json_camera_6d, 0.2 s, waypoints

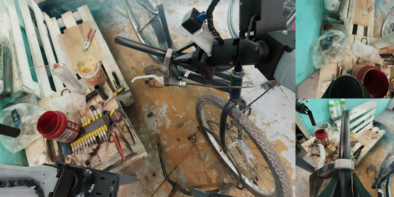R 77 -104 446, -79 -6 61, 34 -88 34, 25. L -529 92 586, -13 -19 97, 78 -63 -2, 35. Camera 827, -8 -40 -91
{"right": {"position": [0.077, -0.104, 0.446], "rotation": [-0.518, -0.478, -0.709, 0.336, -0.877, 0.345], "gripper": 0.025}, "left": {"position": [-0.529, 0.092, 0.586], "rotation": [-0.616, -0.753, -0.229, 0.776, -0.630, -0.016], "gripper": 0.035}}

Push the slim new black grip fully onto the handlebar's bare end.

{"right": {"position": [0.077, -0.104, 0.446], "rotation": [-0.517, -0.481, -0.708, 0.338, -0.875, 0.348], "gripper": 0.000}, "left": {"position": [-0.510, 0.059, 0.558], "rotation": [-0.639, -0.744, -0.194, 0.767, -0.633, -0.102], "gripper": 0.000}}
